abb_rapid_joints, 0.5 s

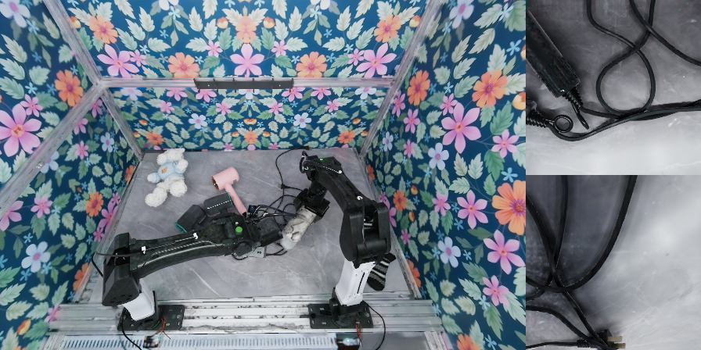R joints 10 105 90 -79 -8 48, 314 -223 113, -15 11 -98, -61 -79 0, 71. L joints -69 100 88 -66 -20 -58, 186 -11 151, 38 -4 -92, -15 -99 -1, 72. Camera -109 -48 883, 62 -1 -78, -1 -100 1
T_ROB_R: MoveAbsJ [9.7,105.4,89.8,-79.0,-8.4,48.4], vmax, fine, tool0;
T_ROB_R: g_MoveTo 71.4;
T_ROB_L: MoveAbsJ [-69.0,99.9,87.6,-65.9,-20.0,-57.9], vmax, fine, tool0;
T_ROB_L: g_MoveTo 72.3;

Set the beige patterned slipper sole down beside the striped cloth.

T_ROB_R: MoveAbsJ [-0.5,101.3,80.7,-73.8,-5.5,35.1], vmax, fine, tool0;
T_ROB_R: g_MoveTo 65.1;
T_ROB_L: MoveAbsJ [-63.0,95.7,83.7,-68.4,-21.0,-68.9], vmax, fine, tool0;
